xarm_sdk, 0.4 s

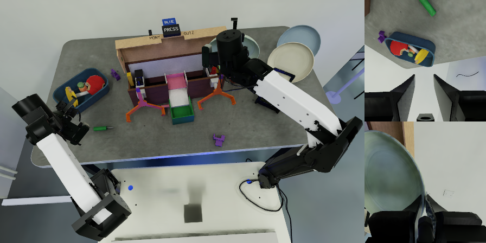R 400 -163 367, 94 -24 -24, 26 7 96, 5. L 220 428 220, 64 27 -72, -67 66 -35, 30. Camera -150 31 819, 47 -1 -88, -5 -100 -1
right.set_servo_cartesian([400.2, -162.9, 367.0, 103.8, 7.3, 77.4])
right.set_gripper_position(46)
left.set_servo_cartesian([219.5, 428.3, 220.1, -154.2, 37.2, -118.5])
left.set_gripper_position(287)

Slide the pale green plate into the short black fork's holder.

right.set_servo_cartesian([394.5, -114.5, 379.6, 102.0, 8.0, 78.8])
right.set_gripper_position(0)
left.set_servo_cartesian([221.2, 428.3, 223.1, -153.2, 37.7, -118.1])
left.set_gripper_position(286)
